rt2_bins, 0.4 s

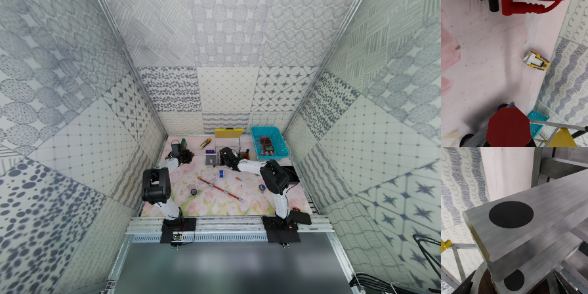R 459 37 99, 78 29 -55, -58 0 -82, 63. L 454 274 101, 67 -34 -66, 71 1 71, 18. Camera -113 57 887, 63 -1 -77, -1 -100 0

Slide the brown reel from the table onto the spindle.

0 129 127 129 128 127 128 193 128 119 128 128 128 128 245
